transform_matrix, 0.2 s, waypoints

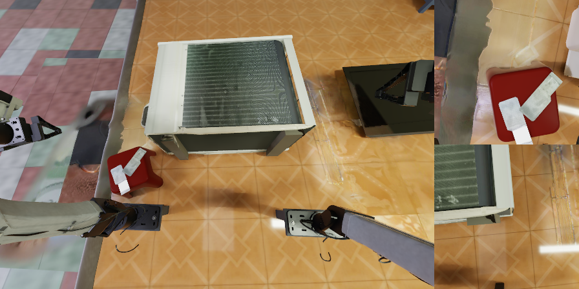R 271 -357 636, 45 0 -90, -3 -100 -1, 92. L 238 573 465, 37 2 -93, 26 -96 9, 92. Camera 62 9 890, 34 3 -94, 3 -100 -2
right matrix: 0.895 -0.027 0.446 0.271 -0.030 -1.000 0.000 -0.357 0.445 -0.013 -0.895 0.636; gripper: 0.092
left matrix: 0.889 0.264 0.374 0.238 0.279 -0.960 0.016 0.573 0.363 0.090 -0.927 0.465; gripper: 0.092

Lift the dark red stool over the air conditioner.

left matrix: 0.874 0.249 0.418 0.205 0.285 -0.958 -0.023 0.604 0.395 0.139 -0.908 0.421
